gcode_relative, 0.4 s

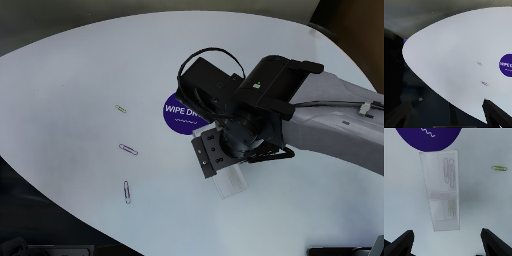R 201 -59 107, 6 1 -100, 33 -94 1, 85. L 274 355 319, 47 -1 -88, 1 -100 1, 92. Camera 60 13 599, 37 0 -93, 0 -100 0

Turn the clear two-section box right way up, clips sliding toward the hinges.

T1 G91 G1 X-1.0 Y2.7 Z-12.2 A-0.5 B2.1 C1.9 S85.5
